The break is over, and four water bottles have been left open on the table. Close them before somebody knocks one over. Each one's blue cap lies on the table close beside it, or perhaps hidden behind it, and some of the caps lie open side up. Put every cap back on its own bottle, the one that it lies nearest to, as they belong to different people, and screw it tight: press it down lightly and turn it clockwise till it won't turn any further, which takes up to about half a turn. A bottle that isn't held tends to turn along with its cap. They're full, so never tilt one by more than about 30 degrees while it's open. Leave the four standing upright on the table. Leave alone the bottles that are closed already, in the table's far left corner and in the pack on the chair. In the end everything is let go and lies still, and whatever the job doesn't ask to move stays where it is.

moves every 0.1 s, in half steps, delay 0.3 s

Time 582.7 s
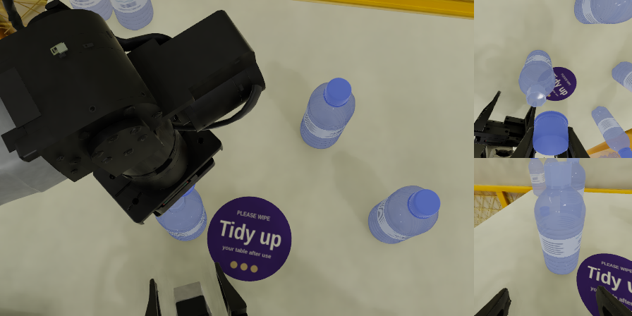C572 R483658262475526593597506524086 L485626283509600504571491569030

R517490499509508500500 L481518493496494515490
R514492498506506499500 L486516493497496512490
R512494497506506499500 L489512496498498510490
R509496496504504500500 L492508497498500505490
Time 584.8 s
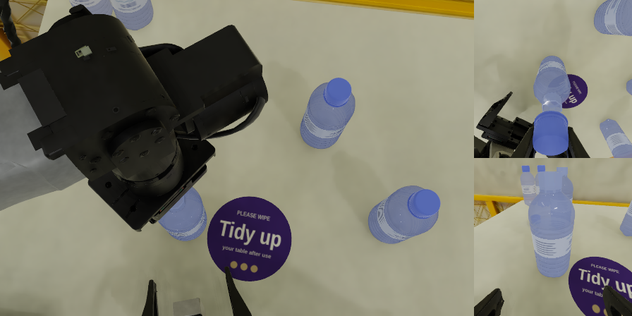C572 R485658261483517597598502517092 L481629281500600501568500573030

R480504556511494504500
R477502564511494504500
R478500570511494504500
R477496564511494504500
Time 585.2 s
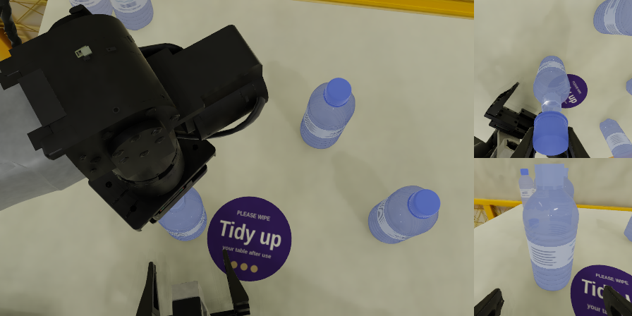C572 R484661268484512598599500516092 L482629281500600501568499573030

R473492555510492507500
R473488532508492507500
R475488518505492506500
R479490508504492505500
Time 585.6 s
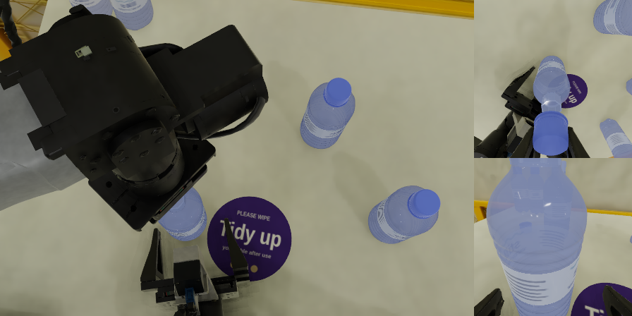C572 R485664279487509599599498514092 L482629281500600501568499573030

R482492504502492504500
R485496505501492502500
R486496504501494502500
R486496504
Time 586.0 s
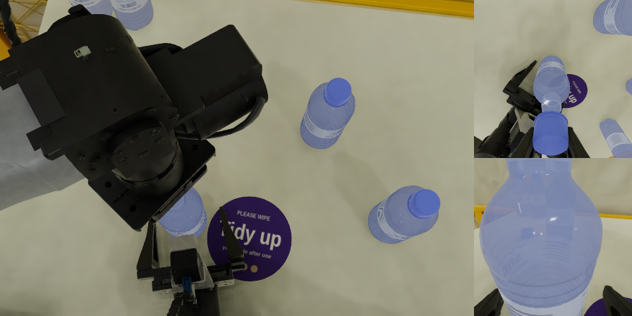C572 R483663282485506599599499515092 L481628281500600501568499573030

R488498503
R492500502501496502460
R498502501500498500460
R500500500500500500460
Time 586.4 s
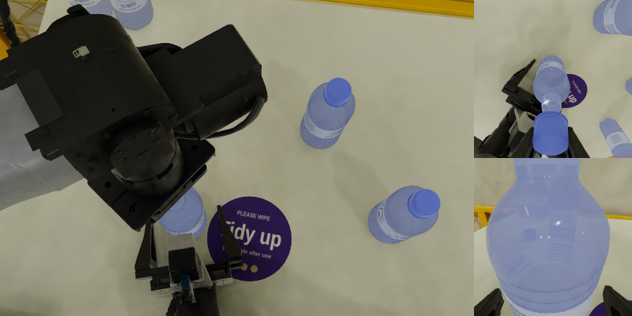C572 R482663282484505598599500516092 L481628281500600501568499573030

R500500500500500500460
R500500500500500500460
R500500500500500500460
hold
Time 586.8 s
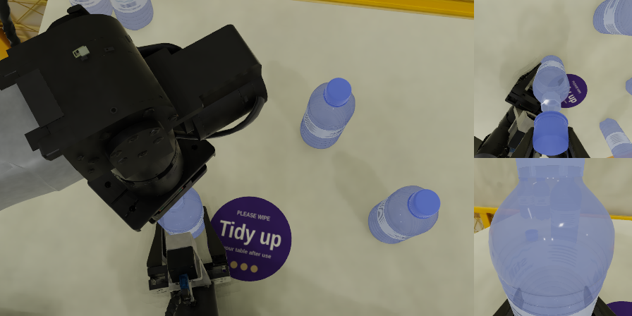C572 R482663283483505598599500517057 L481628281500600501568499573030

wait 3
L506506504501498497490
L513514505502498495490
L511522504501500497490
L507526501
L504524500
L502520499500498500490
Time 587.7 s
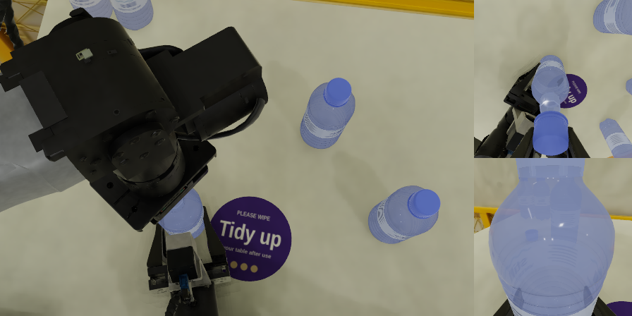C572 R482663283483505598599500517057 L482630281501600501568499573030

L505512502501498497490
L509508505503498496490
L509514505
L509516505
